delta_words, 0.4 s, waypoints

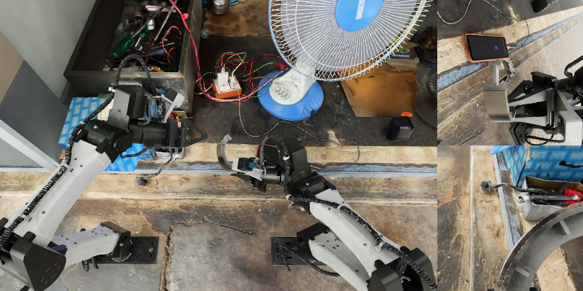R 35 705 308, -86 42 28, 18 -27 95, 24. L -76 589 354, 84 51 20, 55 -75 -37, 92. Camera 855, -2 87 49, 100 2 0

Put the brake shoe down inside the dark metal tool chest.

R left 5 up 25 near 4 tipaway 5 ccw 3 tipleft 4 close 10 L left 2 down 3 near 8 tipright 1 open 1
